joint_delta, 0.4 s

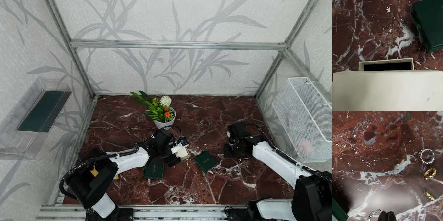R joints 14 78 47 -42 7 14, 271 -256 80, 30 -4 -95, -2 -100 3, 3. L joints -41 92 46 -1 10 26, 282 13 82, 38 -59 -72, -91 -37 -18, 87. Camera -114 75 885, 63 -1 -77, 0 -100 1

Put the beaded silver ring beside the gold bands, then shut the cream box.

R411504390656475451497 L496508493521490496498
